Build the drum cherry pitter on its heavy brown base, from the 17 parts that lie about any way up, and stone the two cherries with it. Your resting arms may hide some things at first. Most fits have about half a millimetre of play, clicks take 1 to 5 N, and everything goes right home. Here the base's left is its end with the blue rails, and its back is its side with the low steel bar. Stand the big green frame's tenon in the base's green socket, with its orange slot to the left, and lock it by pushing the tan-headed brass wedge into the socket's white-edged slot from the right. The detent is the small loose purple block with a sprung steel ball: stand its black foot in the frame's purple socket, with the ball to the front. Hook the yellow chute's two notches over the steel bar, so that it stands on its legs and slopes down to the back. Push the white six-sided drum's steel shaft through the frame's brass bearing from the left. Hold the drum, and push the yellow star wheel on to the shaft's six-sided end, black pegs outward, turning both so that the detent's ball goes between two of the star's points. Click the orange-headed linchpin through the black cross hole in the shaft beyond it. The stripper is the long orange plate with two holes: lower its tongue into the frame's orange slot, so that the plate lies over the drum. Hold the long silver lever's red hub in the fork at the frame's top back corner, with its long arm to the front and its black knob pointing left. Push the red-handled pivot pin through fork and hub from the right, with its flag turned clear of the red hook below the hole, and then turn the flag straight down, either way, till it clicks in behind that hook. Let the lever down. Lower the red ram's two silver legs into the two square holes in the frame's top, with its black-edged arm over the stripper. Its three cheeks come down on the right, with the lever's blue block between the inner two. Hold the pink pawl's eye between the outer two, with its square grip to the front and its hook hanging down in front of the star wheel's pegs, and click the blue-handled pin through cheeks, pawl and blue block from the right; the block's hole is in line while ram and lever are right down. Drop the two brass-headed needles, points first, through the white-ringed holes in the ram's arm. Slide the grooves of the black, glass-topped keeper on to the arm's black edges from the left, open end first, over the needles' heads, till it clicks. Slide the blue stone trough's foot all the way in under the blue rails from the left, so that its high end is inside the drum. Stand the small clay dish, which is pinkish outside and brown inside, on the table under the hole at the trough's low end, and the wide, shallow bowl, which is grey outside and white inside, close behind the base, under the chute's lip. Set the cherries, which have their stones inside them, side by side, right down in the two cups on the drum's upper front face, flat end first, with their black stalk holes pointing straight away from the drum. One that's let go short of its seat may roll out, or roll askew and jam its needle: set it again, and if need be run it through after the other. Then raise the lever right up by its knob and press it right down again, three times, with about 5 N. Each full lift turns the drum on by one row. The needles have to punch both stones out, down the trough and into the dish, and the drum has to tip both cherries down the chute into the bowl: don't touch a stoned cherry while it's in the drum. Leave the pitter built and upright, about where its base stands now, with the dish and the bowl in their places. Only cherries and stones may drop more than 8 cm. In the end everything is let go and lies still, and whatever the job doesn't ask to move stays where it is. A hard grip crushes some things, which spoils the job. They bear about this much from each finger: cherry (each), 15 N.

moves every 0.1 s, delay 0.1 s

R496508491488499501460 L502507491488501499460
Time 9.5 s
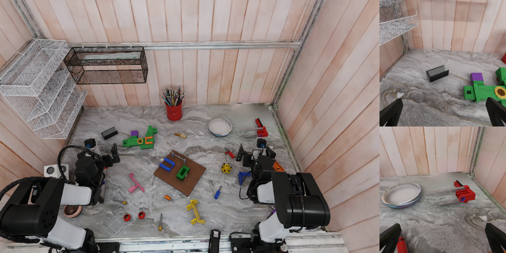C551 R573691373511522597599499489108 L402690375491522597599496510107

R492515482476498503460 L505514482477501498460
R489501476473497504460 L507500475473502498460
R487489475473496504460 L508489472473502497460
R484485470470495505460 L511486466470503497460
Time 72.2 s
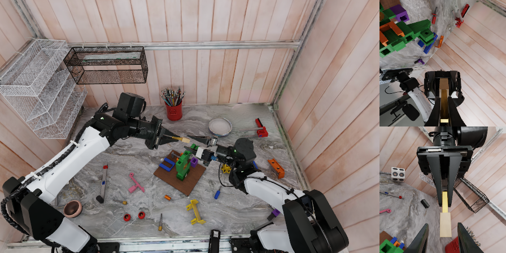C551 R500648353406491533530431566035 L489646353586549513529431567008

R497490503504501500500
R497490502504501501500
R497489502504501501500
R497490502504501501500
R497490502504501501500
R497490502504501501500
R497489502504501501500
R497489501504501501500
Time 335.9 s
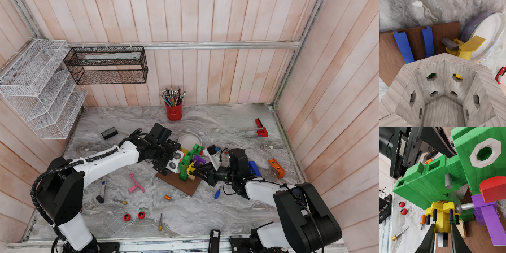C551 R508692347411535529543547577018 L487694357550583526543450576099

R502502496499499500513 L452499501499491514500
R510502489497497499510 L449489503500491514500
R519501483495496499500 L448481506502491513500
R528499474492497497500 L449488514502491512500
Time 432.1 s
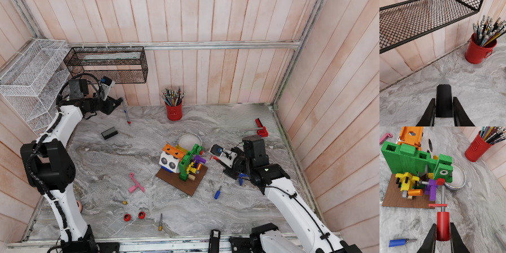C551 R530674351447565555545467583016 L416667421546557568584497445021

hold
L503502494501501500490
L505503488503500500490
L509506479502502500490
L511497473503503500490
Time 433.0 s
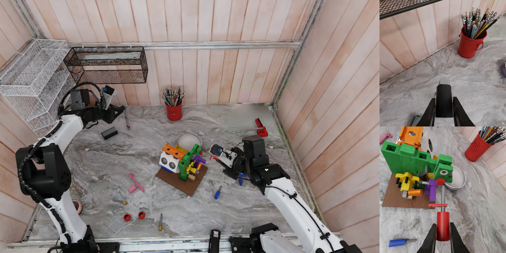C551 R530674351447565555545467583016 L420672412553555565578498438021

L518513452497523501490
L517515448497524501490
L515518447498522501490
L513518449499521500490
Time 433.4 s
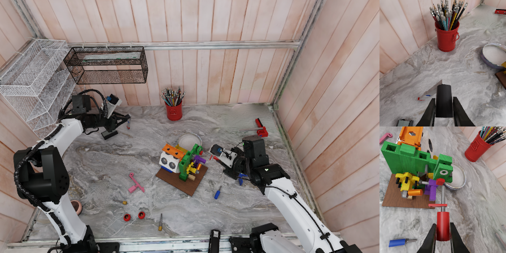C551 R530674351447565555545467583016 L426678401565557551563497422021

L514517452501519500490
L516515455503519499490
L516516458504517499490
L517516462505516498490
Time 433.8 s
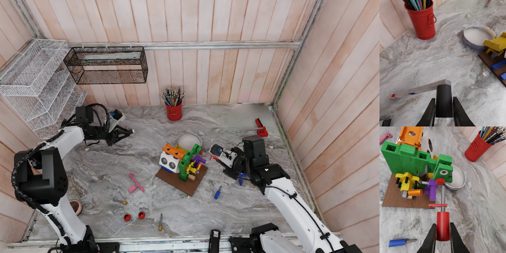C551 R530674351447565555545467583016 L429689389571559539550496414021

L516519466505514498490
L515520472506512497490
L512510481506509497490
L511511485505507497490
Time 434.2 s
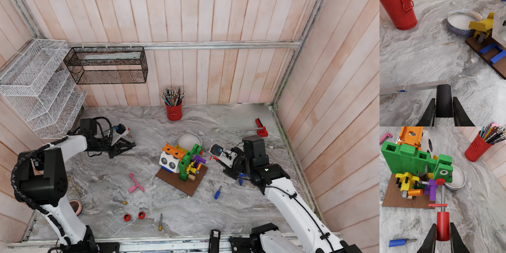C551 R530674351447565555545467583016 L431700380573559533543497410021

L511515488503505496490
L511513488501504496490
L511516488500504496490
L510516489499504496490
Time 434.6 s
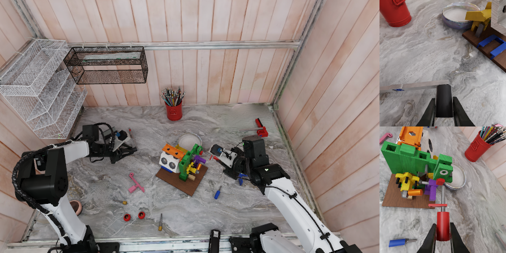C551 R530674351447565555545467583016 L432705379574559534542500409021

L510516488499503496490
L510514489498503496490
L509511491498503496490
L508509493498503496490
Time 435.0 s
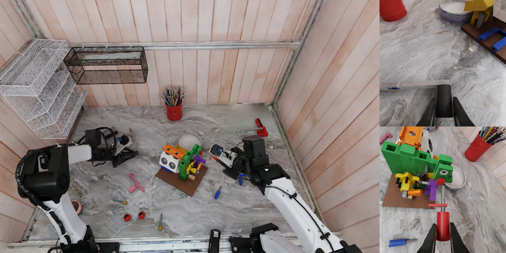C551 R530674351447565555545467583016 L433710378574558534541501409021

L508509492498503496490
L508509490497503496490
L508508489497503496490
L508508488496503496490
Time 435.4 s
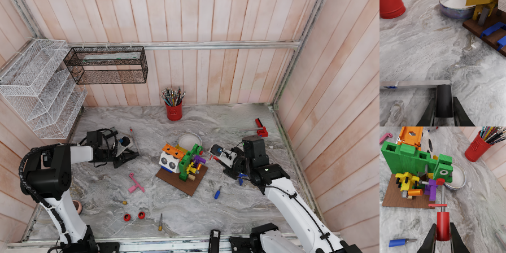C551 R530674351447565555545467583016 L433713378574558534541501409021

L508507488496503496490
L508505488496503496490
L508503488496503496490
L508501489496503496490
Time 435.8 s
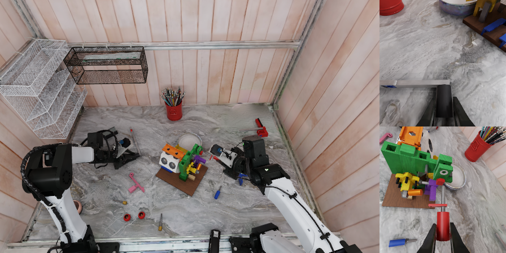C551 R530674351447565555545467583016 L433715378574558534541501409021

L508501489496503496490
L508500489496503496490
L508500489496503496490
L508501489496503496490
L508500489496503496490
L508501489496503496490
L508501489496503496490
L508500489496503496490
L508500489496503496490
L508500489496503496490
L508501489496503496490
L508500489496503496490
L507501489496503496490
L507501489496502496490
L506501489496502496490
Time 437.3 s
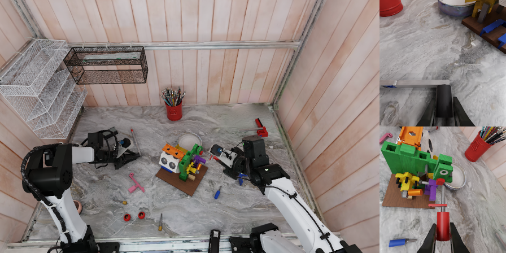C551 R530674351447565555545467583016 L433715378574558533540501409021

L506501490496502497490
L505500492497502497490
L505500492497502497490
L505500492497502497490
L505500492496502497490
L505500492496502497490
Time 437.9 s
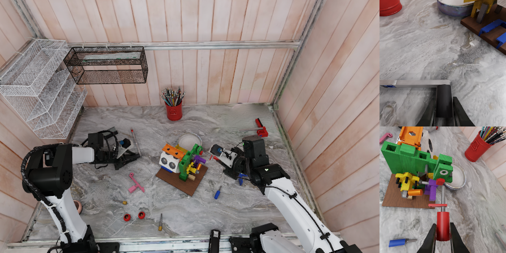C551 R530674351447565555545467583016 L434715377575557533540500408021

L505501492497502497490
L504500493497501498490
L504500494498501498490
L504500494498501498490
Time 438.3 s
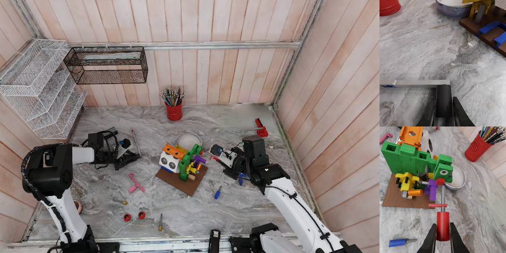C551 R530674351447565555545467583016 L434715376576557532540499408021

L504500494498501498490
L504500494498501498490
L504500494498501498490
L504500494497501498490
L504500494497501498490
L503500494497501498490
L503500494497501498490
L503500494497501498490
L503500494497501498490
L503500494497501498490
L503500495
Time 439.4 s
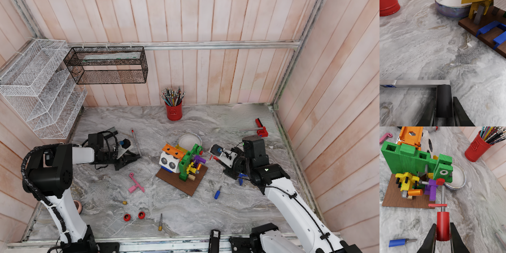C551 R530674351447565555545467583016 L434715376576557531539498408021

L502500496
L502500498
hold
hold
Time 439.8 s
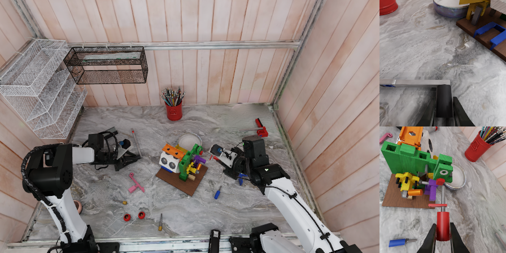C551 R530674351447565555545467583016 L435715375577557530539496408021

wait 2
L500500497499501500514
L500501496499501500513
L491496493496499501511
L481491491494497503500
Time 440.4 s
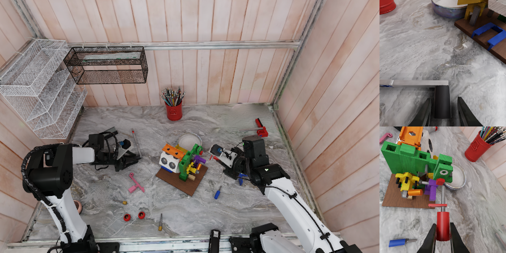C551 R530674351447565555545467583016 L435715374577557528538494408033

L477486492484489508500
L474480496476481514500
L480479503472472520496
L484482506470465523500
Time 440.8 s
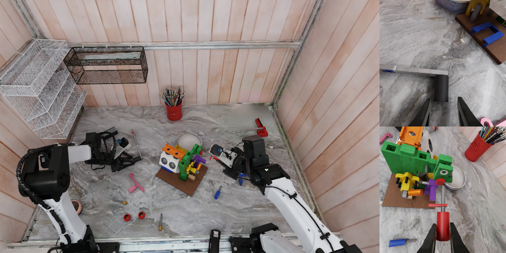C551 R530674351447565555545467583016 L430711372570567525550480416032

L491488504471460524500
L491490504474456524500
L488489507480451525500
L486486512486447525500
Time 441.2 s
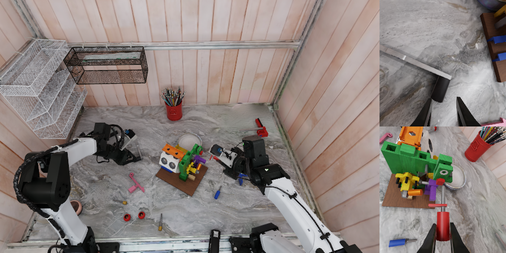C551 R530674351447565555545467583016 L434709371547586522578472443030

L487483516495443524500
L488480519502439523500
L489479521512437520500
L491476525519436518500
